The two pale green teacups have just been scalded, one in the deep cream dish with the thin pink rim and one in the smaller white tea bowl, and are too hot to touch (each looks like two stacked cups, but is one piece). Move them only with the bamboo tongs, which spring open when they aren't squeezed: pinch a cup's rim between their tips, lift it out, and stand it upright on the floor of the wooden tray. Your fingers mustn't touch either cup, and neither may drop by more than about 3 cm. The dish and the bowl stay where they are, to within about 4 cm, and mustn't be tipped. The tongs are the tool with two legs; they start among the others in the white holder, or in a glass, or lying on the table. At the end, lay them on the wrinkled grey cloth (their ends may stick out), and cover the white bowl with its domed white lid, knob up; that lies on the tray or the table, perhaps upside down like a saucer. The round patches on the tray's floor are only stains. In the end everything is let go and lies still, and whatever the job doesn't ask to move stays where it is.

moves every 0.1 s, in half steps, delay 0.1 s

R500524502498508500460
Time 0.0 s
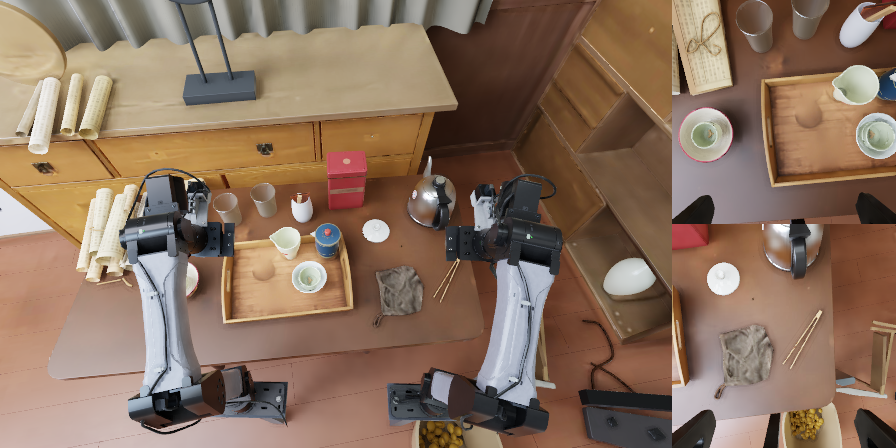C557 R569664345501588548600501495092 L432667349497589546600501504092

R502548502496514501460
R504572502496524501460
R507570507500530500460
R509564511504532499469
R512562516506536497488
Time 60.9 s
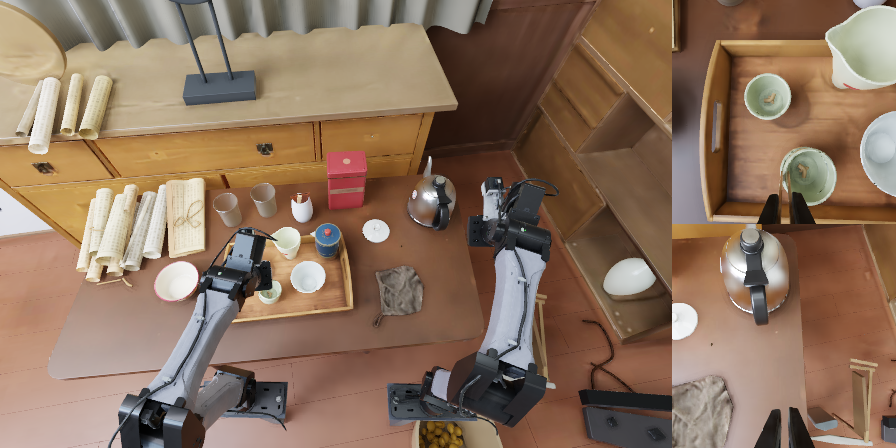C557 R584677364510579561600492493007 L448704346489587548599504515010

L499478508513494496500
L499478506511494495500
L498478504510496497500
L498478504510496497500
L498478504510496497500
L498478504510496497500
L498478504510496497500
L498478504510496497500
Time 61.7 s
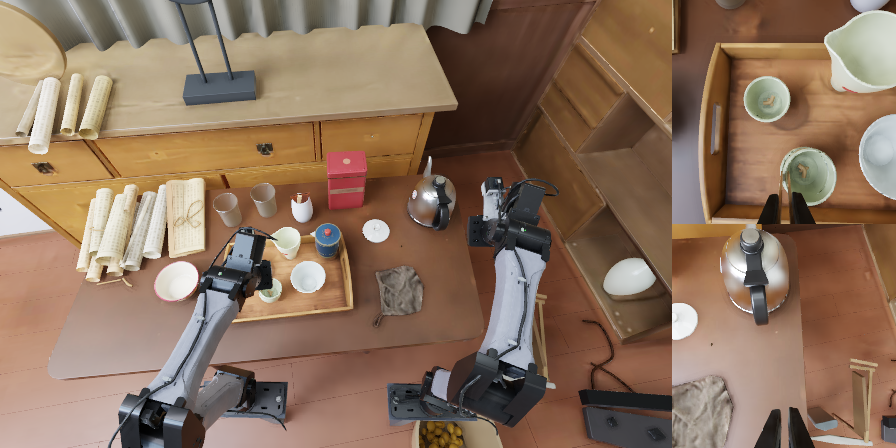C557 R584677364510579561600492493007 L449704347489587549599504515010

L498480504510496497500
L500488504506496497500
L500494504
L500498504
hold
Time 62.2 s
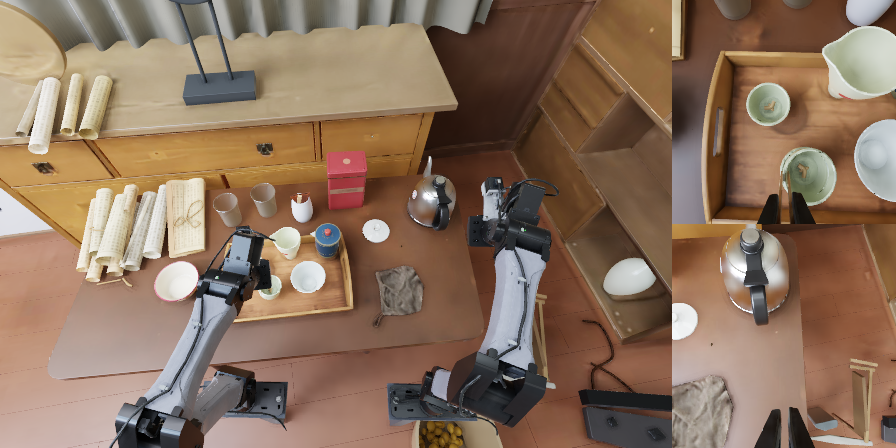C557 R584677364510579561600492493007 L448702347490585552599502516010

L501498504
L501498504
L501498504
L502498502
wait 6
L502504502
L502510502
L502514502
L500520500
L500524498
L500520498
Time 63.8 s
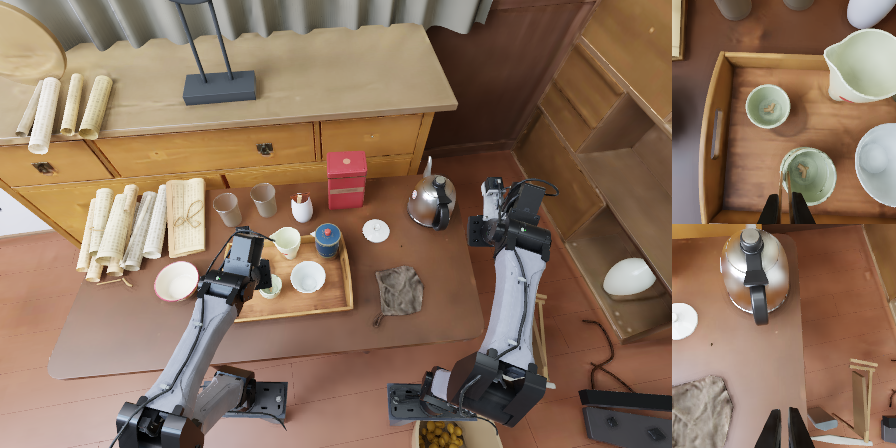C557 R584677364510579561600492493007 L448703348490584553599501517010

L500520498
L500520500
L502518500
L502518500
L500524496
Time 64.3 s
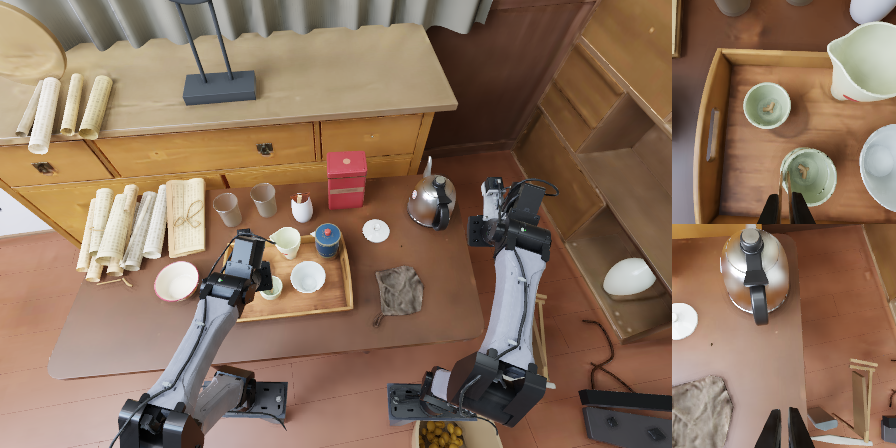C557 R584677364510579561600492493007 L448706348490584553598501517010

L501526494
L500500500500500500500
L500500500
hold
hold
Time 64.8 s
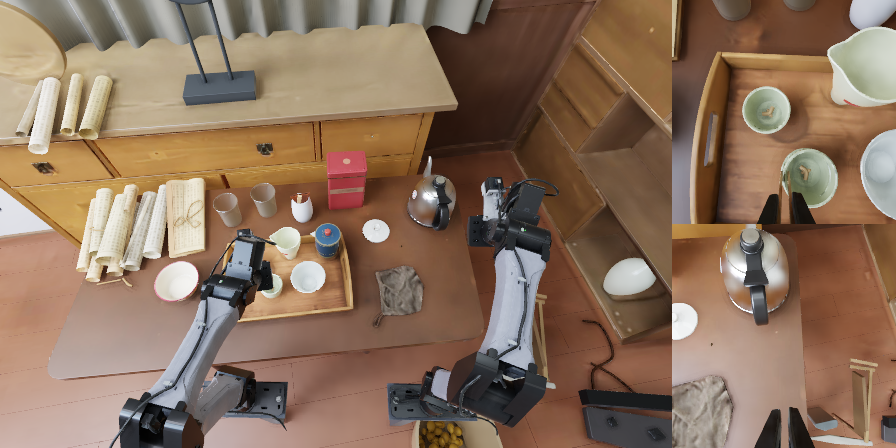C557 R584677364510579561600492493007 L448707349489583555598501518010

L500500498500500500504
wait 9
L500504498
L500504498
hold
hold
L498504498
L498504498
hold
L500504498
hold
hold
hold
L498504498
hold
hold
hold
hold
hold
L500478498
L500454498
L506424499496498500500
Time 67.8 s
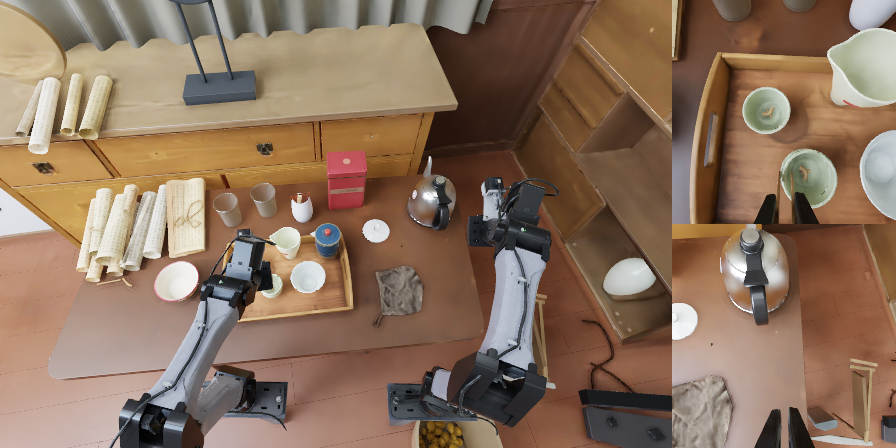C557 R584677364510579561600492493007 L448706349489583555598501518013

L514400502
L555432495485486490500
L593482483470476484500
L626520473456466479500
L627528469452456478500
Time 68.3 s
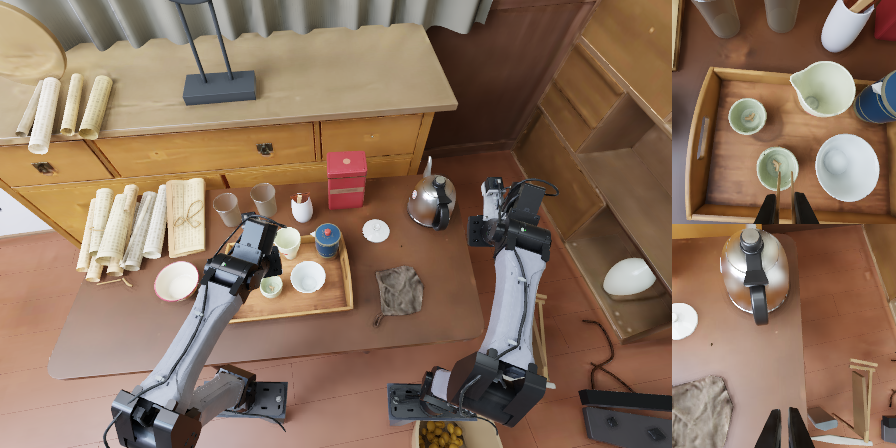C557 R584677364510579561600492493007 L459693351493585552598496521013

L625522469455448476500
L625514469459444477500
L629518466457444475500
L634524462453446474500
L634532462451450474500
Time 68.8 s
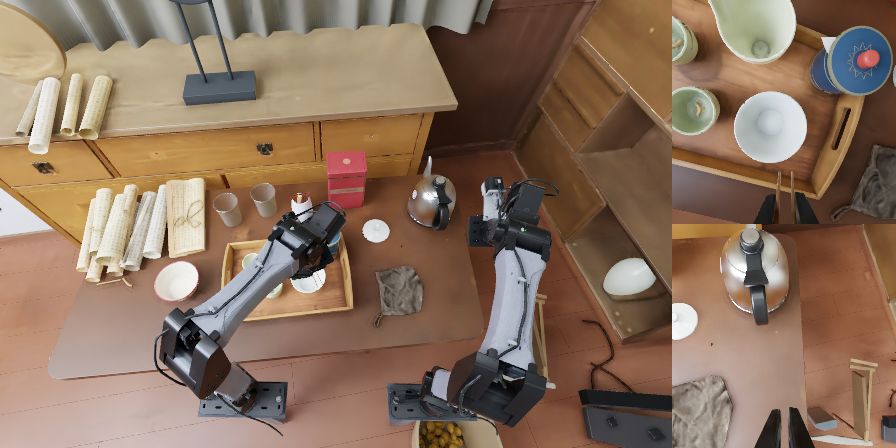C557 R584677364510579561600492493006 L487697350496596529588489546013

L636536462449452476500
L636544462451456476500
L637550464450458478500
L635558466450460480500
L635564470452462480500
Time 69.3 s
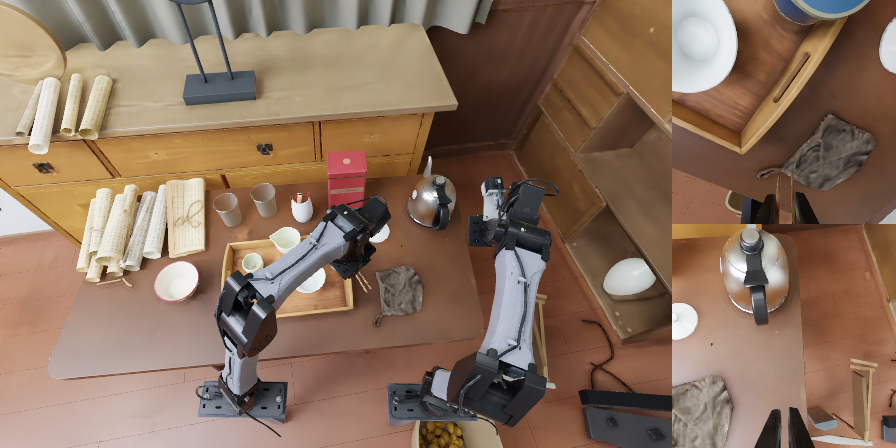C557 R584677364510579561600492493006 L514704350508599509571488570013

L630570472452464482500
L630572474454466482500
L618570478460470483500
L601570478464476485500
L567570482471484490500
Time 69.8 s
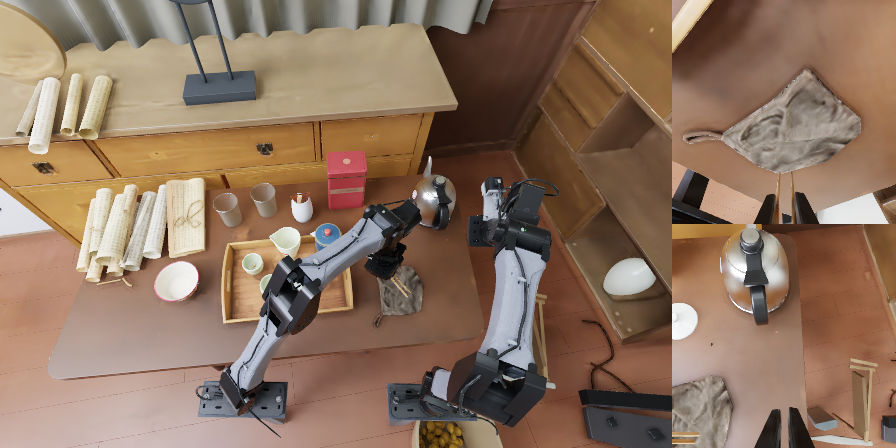C557 R584677364510579561600492493006 L537717352520598492554496584013

L542572489479490491500
L521572491483494494500
L509580491484498498500
L505576489486500500500
L506574487486500500500
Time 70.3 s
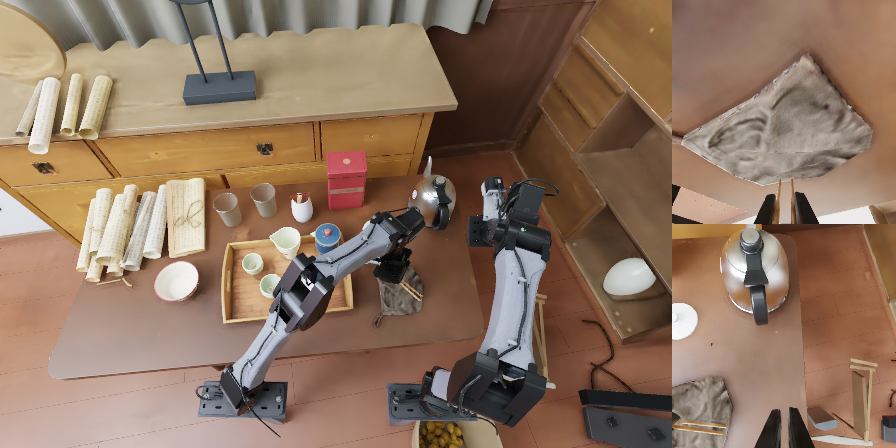C557 R584677364510579561600492493006 L543727353525596489549498587013

L502560484486500502500
L500548484486500502500
L500538482486500502522
L496536479485500504522
L496534479483500504512
